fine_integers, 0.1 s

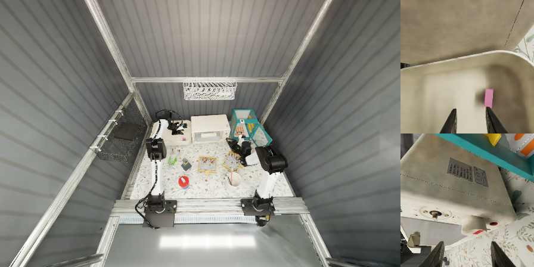R 447 -183 96, 86 47 -21, 2 -44 -90, 54. L 541 203 106, 20 -58 -79, -96 4 -27, 29. Camera -115 49 882, 63 0 -77, -1 -100 -1
44690,-18279,9650,-18042,6216,-10340,5351,54135,20302,10602,18259,-20718,8737,2946

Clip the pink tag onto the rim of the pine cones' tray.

44687,-18276,9631,-18066,6218,-10328,5426,53169,19813,9615,18130,-20577,8033,2832
